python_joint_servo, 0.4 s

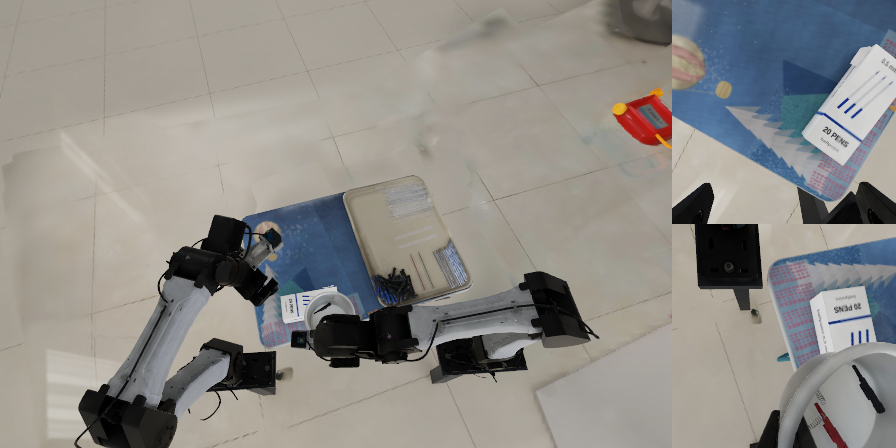R joints 90 88 64 -35 13 -1, 37 71 129, 23 49 -84, 97 -10 21, 10. L joints -18 57 53 -67 11 27, 184 217 157, 25 -27 -93, -73 -68 0, 93. Camera -127 40 933, 50 -1 -87, -6 -100 -2
right.servo_j([1.574, 1.537, 1.111, -0.620, 0.235, -0.018])
right.gripper.move(0.010)
left.servo_j([-0.312, 0.992, 0.928, -1.170, 0.190, 0.477])
left.gripper.move(0.093)

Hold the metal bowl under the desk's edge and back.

right.servo_j([1.372, 1.497, 1.082, -0.608, 0.194, -0.092])
right.gripper.move(0.001)
left.servo_j([-0.166, 0.969, 1.009, -1.231, 0.206, 0.444])
